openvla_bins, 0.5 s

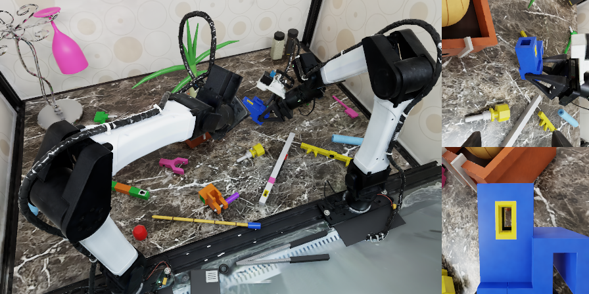R 133 -102 939, -79 38 48, 19 -59 78, 42. L 32 -77 770, 32 -8 95, 74 -60 -30, 59. Camera 730, 0 -62 -78

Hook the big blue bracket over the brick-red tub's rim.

115 151 99 132 81 125 0 128 128 128 127 128 128 157
